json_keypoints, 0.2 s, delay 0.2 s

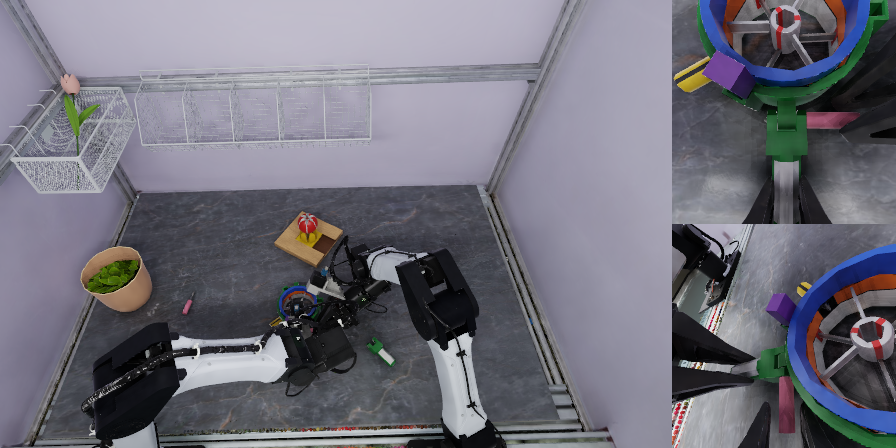R 274 -26 33, -41 79 -46, 81 9 -57, 22. L 215 11 31, 49 6 -87, 12 -99 0, 18. Camera -106 -60 888, 63 -1 -78, -2 -100 -1
{"right": {"points": [322.9, -120.2, 87.7, 256.4, -27.4, 45.0, 290.9, -23.6, 20.7]}, "left": {"points": [156.0, 4.0, 135.4, 217.3, -7.8, 31.2, 212.7, 30.4, 31.2]}}

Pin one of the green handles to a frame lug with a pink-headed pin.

{"right": {"points": [325.3, -135.4, 101.3, 256.6, -44.8, 57.5, 291.0, -40.9, 32.3]}, "left": {"points": [156.1, 4.1, 135.4, 216.2, 1.4, 31.2, 213.8, 21.3, 31.2]}}
